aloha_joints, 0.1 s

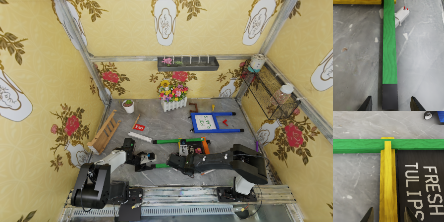R joints 69 100 52 -24 42 63, 216 -27 56, 71 -1 -71, 0 -100 2, 36. L joints -7 74 24 -33 44 80, 159 168 43, 2 -71 -71, -100 -3 1, 45. Camera -140 64 889, 65 0 -76, -1 -100 -1
[-0.120, 1.294, 0.425, -0.583, 0.760, 1.404, 0.48, 1.213, 1.747, 0.909, -0.418, 0.736, 1.092, 0.38]

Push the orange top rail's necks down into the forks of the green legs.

[-0.177, 1.319, 0.373, -0.430, 0.749, 1.302, 0.49, 1.176, 1.778, 0.893, -0.331, 0.710, 1.039, 0.38]
